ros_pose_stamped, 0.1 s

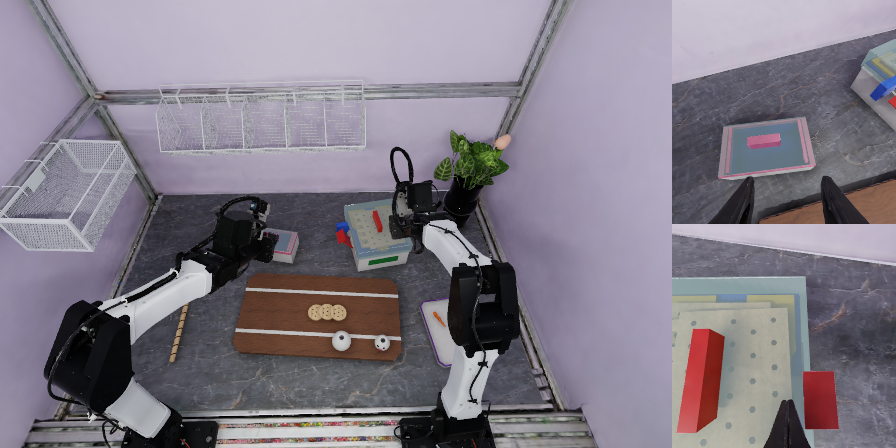R 507 -253 118, 64 10 -76, 17 -99 1, 0. L 438 114 164, 78 -25 -57, -32 -95 -3, 46. Camera -118 -63 881, 64 -1 -77, -2 -100 -1
right_pose: {position: {x: 0.5069, y: -0.2534, z: 0.1178}, orientation: {x: -0.935, y: -0.082, z: -0.345, w: 0.025}}
right_gripper: {position: 0.0000}
left_pose: {position: {x: 0.4379, y: 0.1141, z: 0.1642}, orientation: {x: 0.874, y: -0.150, z: 0.458, w: 0.063}}
left_gripper: {position: 0.0462}

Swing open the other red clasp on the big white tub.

right_pose: {position: {x: 0.5083, y: -0.2497, z: 0.1109}, orientation: {x: -0.936, y: -0.086, z: -0.340, w: 0.034}}
left_pose: {position: {x: 0.4380, y: 0.1140, z: 0.1644}, orientation: {x: 0.874, y: -0.150, z: 0.458, w: 0.063}}
left_gripper: {position: 0.0459}
